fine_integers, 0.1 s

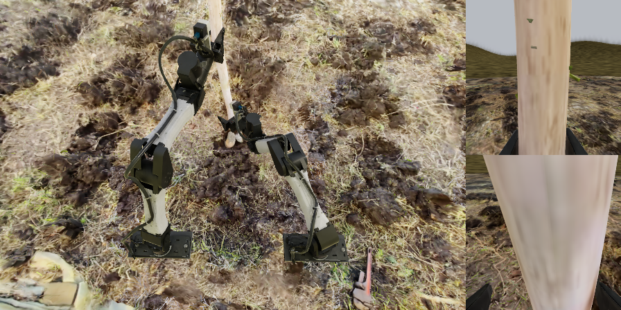R 601 61 219, 74 67 -9, 67 -74 1, 91. L 584 84 653, 88 -34 34, -36 -93 -1, 37. Camera -162 7 1170, 49 2 -87, 2 -100 -1
60133,6106,21883,-18826,-7329,-17217,9144,58442,8362,65321,16267,-3088,23126,3714

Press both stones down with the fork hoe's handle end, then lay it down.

60357,5362,21874,-18764,-7339,-17109,4911,58442,8362,65320,16248,-3106,23127,0
